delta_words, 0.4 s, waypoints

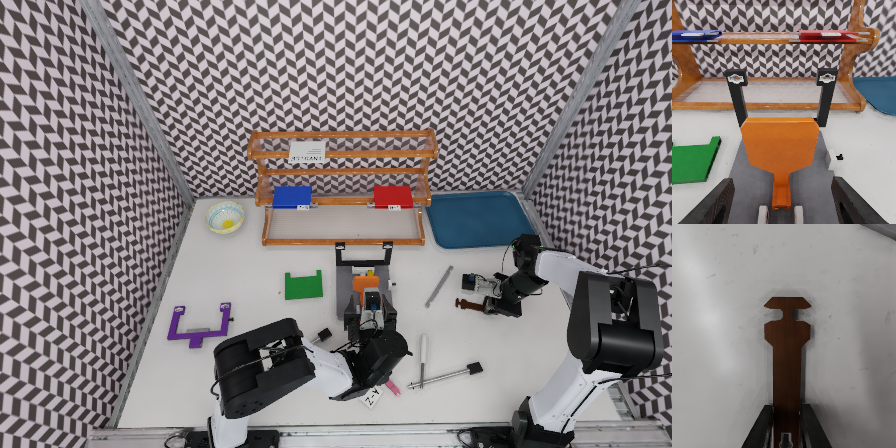R 380 861 416, -25 97 6, 26 1 96, 21. L 59 769 393, -1 17 99, 100 0 1, 72. Camera 875, -2 77 64, 100 2 0

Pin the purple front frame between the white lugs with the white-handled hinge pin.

R up 17 open 21 L right 68 down 29 near 12 tipnear 17 cw 12 tipleft 3 close 39
